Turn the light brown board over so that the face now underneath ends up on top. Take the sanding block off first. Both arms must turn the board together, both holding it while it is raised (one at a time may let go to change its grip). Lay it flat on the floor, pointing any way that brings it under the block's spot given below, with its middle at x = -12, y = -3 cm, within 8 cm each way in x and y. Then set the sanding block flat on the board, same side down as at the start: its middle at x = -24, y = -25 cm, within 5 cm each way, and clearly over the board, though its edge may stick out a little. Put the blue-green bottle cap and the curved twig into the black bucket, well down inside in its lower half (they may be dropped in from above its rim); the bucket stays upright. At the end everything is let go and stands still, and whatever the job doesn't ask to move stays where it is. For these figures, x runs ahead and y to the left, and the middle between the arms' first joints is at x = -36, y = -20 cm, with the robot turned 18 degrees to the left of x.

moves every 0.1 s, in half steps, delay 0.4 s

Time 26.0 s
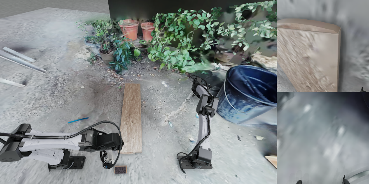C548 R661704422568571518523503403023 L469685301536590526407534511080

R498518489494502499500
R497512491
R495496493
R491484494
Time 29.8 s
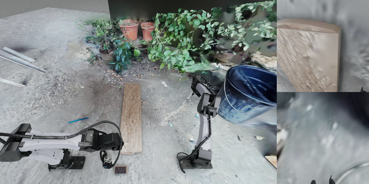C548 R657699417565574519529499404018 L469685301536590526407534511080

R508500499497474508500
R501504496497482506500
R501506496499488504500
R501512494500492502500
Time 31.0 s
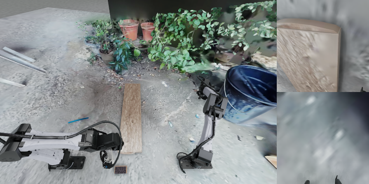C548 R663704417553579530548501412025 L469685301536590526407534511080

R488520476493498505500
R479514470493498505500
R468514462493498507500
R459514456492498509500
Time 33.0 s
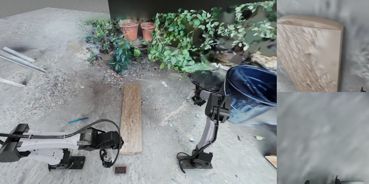C548 R644706398545586523546499411025 L470681303541588524409541507080

R467496480492494509500 L486520498477506480500
R469480482494494509500 L487522496477506478500
R473464489497494508500 L487522496480508476500
R478462498502508511500 L487522496480510476500
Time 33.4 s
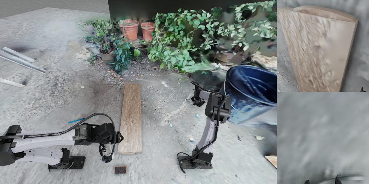C548 R642706397544587522546500411025 L470681306553583518416554499080

R485458507506520511500 L487524494480510476500
R489458514512534512500 L487524492482512475495
R489466514512542512500 L485526491484512473495
R488482508510548514500 L488526490486514473495
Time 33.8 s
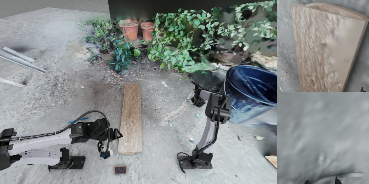C548 R639705392540590516546495411025 L469681308565575512425566494080

R487496506506550515500 L486528487488516474500
R486510502504550515508 L486530485488516474495
R486512502502552514508 L486532485490518474500
R486510500502552513512 L487534483492520474495
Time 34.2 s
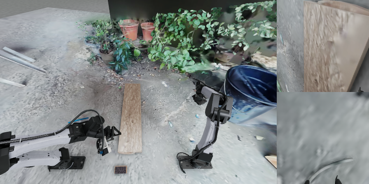C548 R639696393537592512528501404025 L469681311577563509438578491074

R486508502502554511508 L485540479492522476500
R484514499503554509512 L484546475492522478500
R484520499501554506508 L484544473493524481500
R484526497499554504512 L485548471493524483500
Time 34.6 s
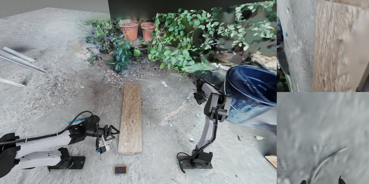C548 R639695392533594502503501400037 L469682314588547506453588494068

R486530500499550504508 L485546471494524485500
R487528502500538502500 L485542469491520492500
R487524502500530502500 L485538471490514498500
R488522500498526502500 L486534475492510501500
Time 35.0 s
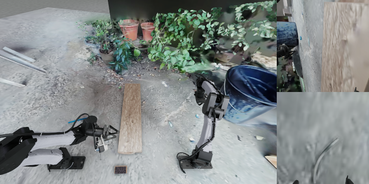C548 R638694391529595493476500403052 L469684315594533500467594500067

R488522500498526502500 L485540479493506503500
R490526500496526501500 L485542481493504503500
R490526500496520501500 L485536481493504505500
R490524500498512502500 L485530481491504505500
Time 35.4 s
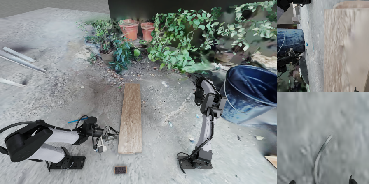C548 R638696391527596488458500409055 L469687313596528494472596502067

R490520498498506502500 L485524481493504505500
R490518498 L485524481493504505500
R490518498 L485522483493502505500
R490518498 L485522483493502505500
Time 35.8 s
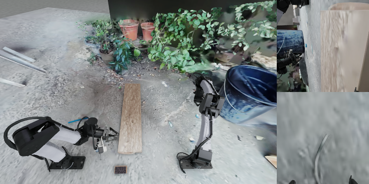C548 R638697391526596485449500414055 L469690313596528493472596502067

R490518498 L488518486495502503500
R492516499 L493512493
R494510497 L496506497
R498506498
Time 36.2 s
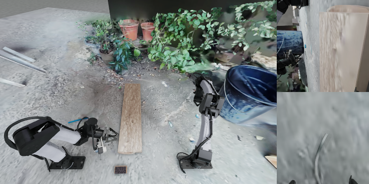C548 R638697391525596485447501415055 L467691312596529492471596500067

hold
hold
hold
hold
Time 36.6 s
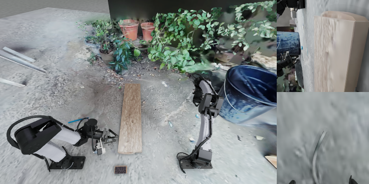C548 R637699391525596484448499415055 L466693311595529491470595499067

hold
hold
hold
hold
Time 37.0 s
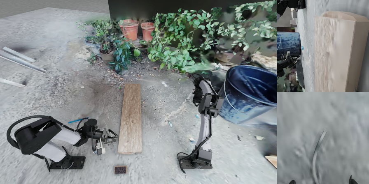C548 R637699391525596483448499415055 L466693311595529491471596499067

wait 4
R508506501
R513512504
R517518505500500502500
R523518510
R522512514506498501500
R524508514508498501500
R521508508506500501500
R518514499
R515516496
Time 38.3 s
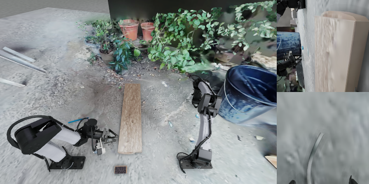C548 R637705391524595481448496414055 L466693311595529491471596499067

R513516496
R513512496
R513508496
R513508496502500500460
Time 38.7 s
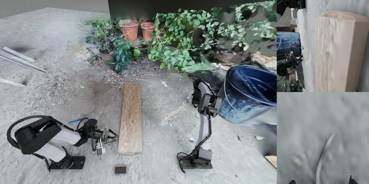C548 R638706392524596484449498414055 L466693311595529491471596499067

R513506496502500502460
R508506489497502504465
R500500500500500500484
R500500500500500500494
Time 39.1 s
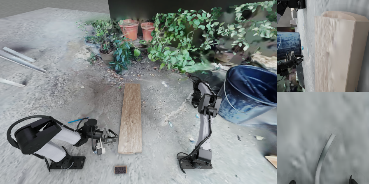C548 R638707393525596485449500414035 L466693311595529491471596499067

R502500498500500500494
R504500499500500500494
R505500497
R503500496
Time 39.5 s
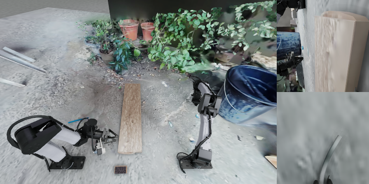C548 R638707394525596485449501414007 L466693311595529491471596499067

R503500496
R503500494
R503500496
R503492496
R503484496
R486462485500498500494
R470442473500494500494
R457414456508482501494
R447386454518470501494
R449358455526458502494
R455346454530452503494
R462350447528448501494
R466360439526444500494
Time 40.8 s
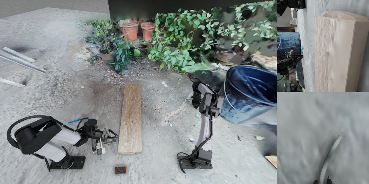C548 R633704383524595481454494412007 L466693311595529491471596499067

R474360441525444498494
R480358442525444496494
R489354443525448494494
R496356438524450492494
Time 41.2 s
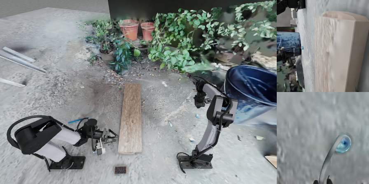C548 R627684372525597498474504403007 L466693311595529491471596499067

R510354441522456488494
R516354444521458485494
R526346458523460482494
R534334469528462478494
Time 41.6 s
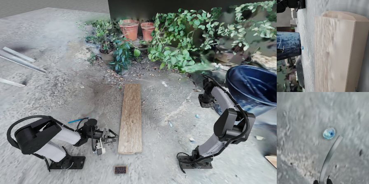C548 R623663362525596516500516401007 L466693311595529491471596499067

R545330475529466475494
R550332480527468472494
R564342493524470468494
R576358505520472467494
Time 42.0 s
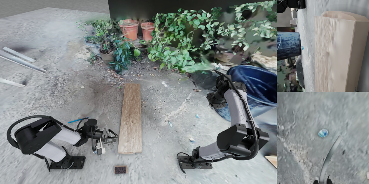C548 R627644353527593525518521404007 L466693311595529491471596499067

R580392518514476468494
R577416523509478471494
R571432524507478473494
R569438524507480471494
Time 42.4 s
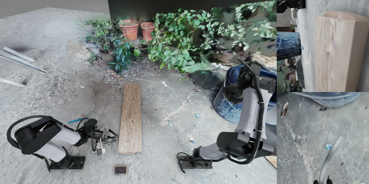C548 R638620351536585539532528410007 L466693311595529491471596499067

R567448526507480471494
R568450530509480469494
R570458532507480471494
R567464534505480470494
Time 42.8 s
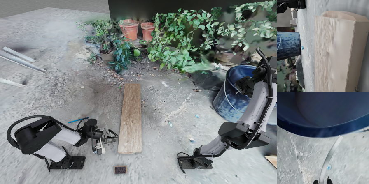C548 R652613356543579543542524413007 L466693311595529491471596499067

R567470536505480468494
R565472538505478468494
R563484535501478470494
R563500537497478471494
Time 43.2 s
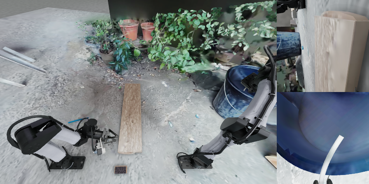C548 R665611362550573547551520416007 L466693311595529491471596499067

R540502525497484481494
R533504522497484481494
R533494522501484480494
R535494520499486480494
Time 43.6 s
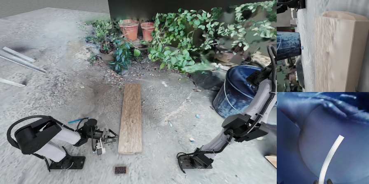C548 R677609370556563554561512422007 L466693311595529491471596499067

R523490510500488486494
R520492512500492490494
R518490511501494492494
R520488514503496492494
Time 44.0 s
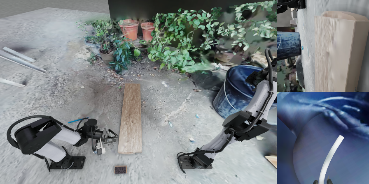C548 R683612374558559556567505426007 L466693311595529491471596499067

R520478512508496491494
R517466509510496490494
R515464507510496492494
R515468507508496491494
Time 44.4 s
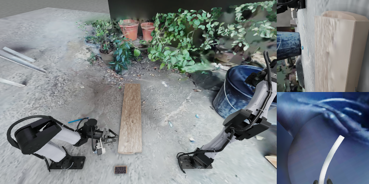C548 R685617377557560555569502427007 L466693311595529491471596499067

R517468509508496491494
R511462504508498491494
R508456499510498492494
R505452497510498492494
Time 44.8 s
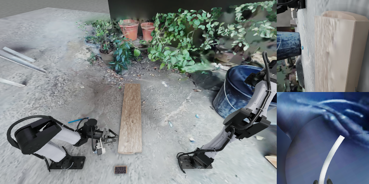C548 R688618379557560556569501428007 L466693311595529491471596499067

R505454497510498492494
R505456497510498492494
R503460496509498493494
R503464496507498493494
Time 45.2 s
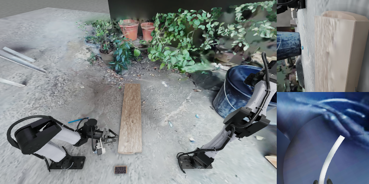C548 R689619380557560556570500428007 L466693311595529491471596499067

R500474498507498495494
R498486500
R496492497
R496496497
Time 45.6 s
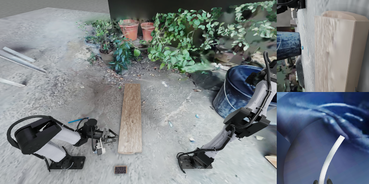C548 R689615379558557558570501429007 L466693311595529491471596499067

R497496495
R497496495
R499496496
R497498495
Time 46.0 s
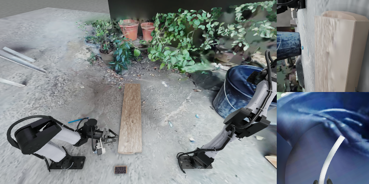C548 R690614380558556559571501429007 L466693311595529491471596499067

R497498495
R496496497
R496492497
R496492497
R498494498
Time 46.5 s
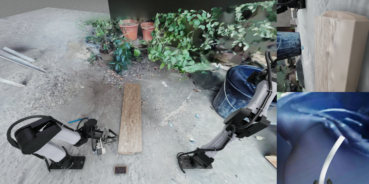C548 R690615380558556559570501429007 L466693311595529491471596499067

hold
hold
hold
hold
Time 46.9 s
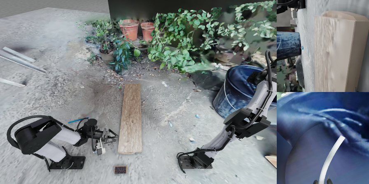C548 R689614379559555559570501429007 L466693311595529491471596499067

R502502502498500502526
R502504502498500502526
R502500502500500500518
R505504505
R503506505
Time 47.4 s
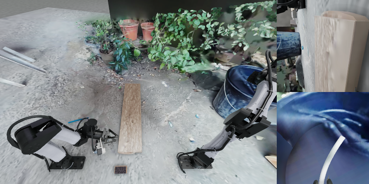C548 R689614379559555559570501429014 L466693311595529491471596499067

R503506505
R479494492498496500500
R455480480496492497500
R436472471496490497500
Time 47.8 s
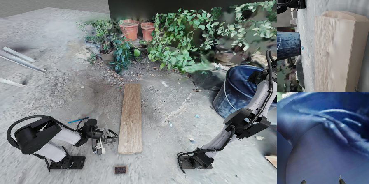C548 R689613379559555559570501429032 L466693311595529491471596499067

R414460471495480491500
R398458480496470487500
R395470494492466488500
R394484504492462488500
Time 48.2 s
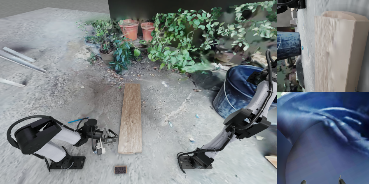C548 R687613377558557559571500430032 L466693311595529491471596499067

R393498510490460488500
R405504510490464490500
R403498512492462486500
R399500509494460485500
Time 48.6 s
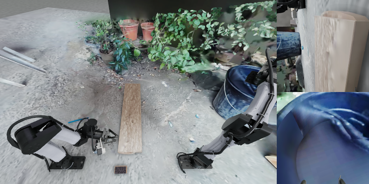C548 R673607374554554565579494440032 L466693311595529491471596499067

R410502507494462487500
R408502506496460487500
R403506508496458485500
R409510509496464489500
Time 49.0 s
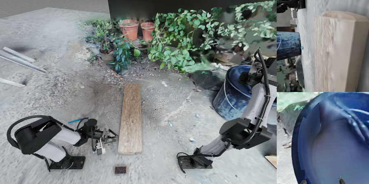C548 R660608375544555571588486455032 L466693311595529491471596499067

R406510506496462487500
R404512506496460485500
R414512503496464487500
R413514501498462486500
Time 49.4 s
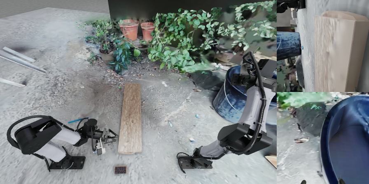C548 R647609377534554577594479473032 L466693311595529491471596499067

R407518500498460486500
R415518498498464487500
R411516497500462488500
R407520496500458486500
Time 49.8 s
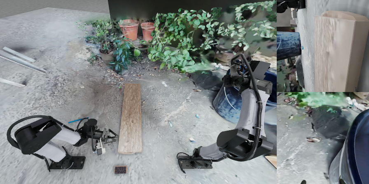C548 R636610378525553581595472489032 L466693311595529491471596499067

R417520496500464488500
R414522491500462488500
R408526490500460486500
R419522490500464488500
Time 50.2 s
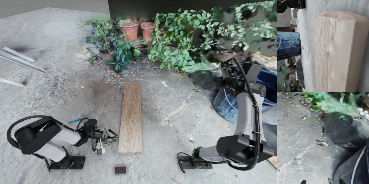C548 R623613378513552585594466506032 L466693311595529491471596499067

R417522488502462486507
R411526485504460487507
R422526484502464488500
R418528480502462488500
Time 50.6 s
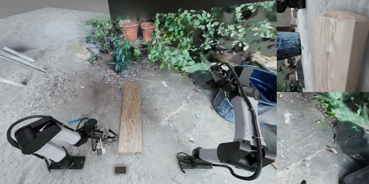C548 R612616377502551586589459523032 L466693311595529491471596499067

R414530479504458487500
R422530480502464488500
R421530476504462489505
R415532473506460487505
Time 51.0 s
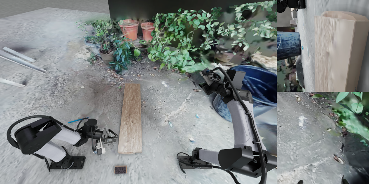C548 R601619376491549587581453535039 L466693311595529491471596499067

R425530475504464490500
R424532471504462489500
R420536470506460487500
R430534472506464489500
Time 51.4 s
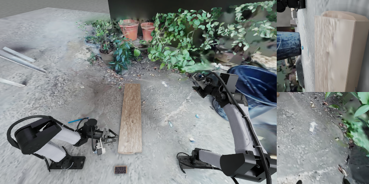C548 R590623374478548585569446548043 L466693311595529491471596499067

R429534467506462489505
R421538462508460489505
R431534464506464491500
R430536461508462491500
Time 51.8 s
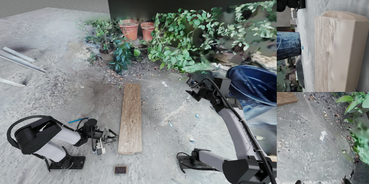C548 R580627371467547582556440557043 L466693311595529491471596499067

R426540459510460490500
R434538460506464491500
R434540456508462491505
R431542454510460492505
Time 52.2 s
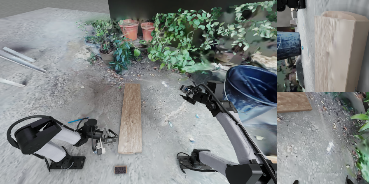C548 R571631367456545578543435562047 L466693311595529491471596499067

R439540455507464493500
R437542453508462491500
R434544448512460492500
R441540451509464493500
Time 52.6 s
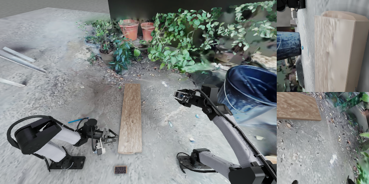C548 R561636362445544571528429565052 L466693311595529491471596499067

R444544448509464493505
R438546445512460492505
R446542448509466493500
R446546446511464494500
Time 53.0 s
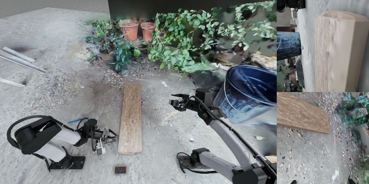C548 R552641357435542563513424564052 L466693311595529491471596499067

R445548440513460494500
R453546445509464495500
R453548441509464493505
R448552436513460494505
